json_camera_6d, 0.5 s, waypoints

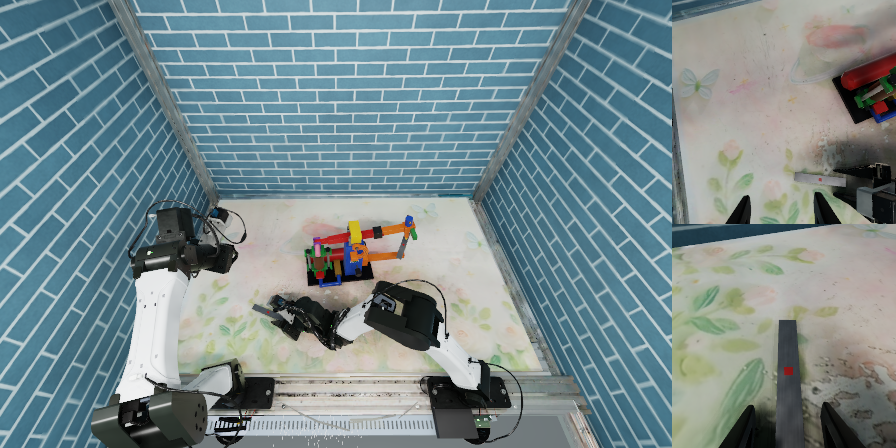R -182 291 865, -81 6 58, 37 -72 59, 42. L -284 79 721, 15 5 99, 97 18 -16, 39. Camera 861, -1 -64 -77
{"right": {"position": [-0.182, 0.291, 0.865], "rotation": [-0.446, -0.697, -0.562, 0.371, -0.715, 0.592], "gripper": 0.042}, "left": {"position": [-0.284, 0.079, 0.721], "rotation": [0.189, -0.982, 0.023, 0.971, 0.183, -0.156], "gripper": 0.039}}

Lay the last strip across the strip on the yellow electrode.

{"right": {"position": [-0.182, 0.291, 0.865], "rotation": [-0.443, -0.697, -0.564, 0.369, -0.715, 0.595], "gripper": 0.000}, "left": {"position": [-0.284, 0.078, 0.721], "rotation": [0.188, -0.982, 0.022, 0.970, 0.183, -0.159], "gripper": 0.040}}
